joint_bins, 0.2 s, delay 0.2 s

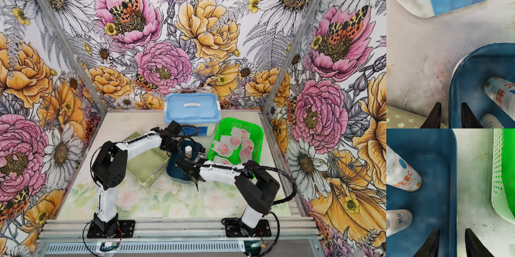R joints 52 96 55 -31 31 64, 275 -90 52, 58 -11 -81, -26 -96 -5, 32. L joints -36 117 89 -43 -5 -20, 385 43 60, 33 -13 -94, -27 -96 4, 25. Camera -142 -55 879, 64 -1 -77, -1 -100 1

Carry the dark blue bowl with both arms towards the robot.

128 128 128 126 130 127 89 128 128 128 128 128 128 70
